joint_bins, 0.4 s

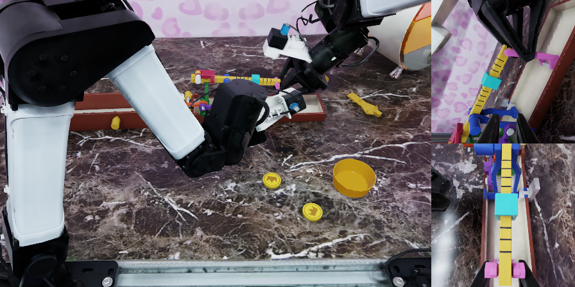R joints 14 121 86 -42 -42 -70, 395 -85 68, -1 69 -73, 100 0 -1, 26. L joints -58 111 41 49 -40 48, 330 -12 86, 92 -26 -29, -37 -39 -84, 20. Camera -219 45 540, 70 1 -72, 0 -100 -2

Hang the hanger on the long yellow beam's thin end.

123 130 118 144 106 128 55 128 128 128 128 128 128 53
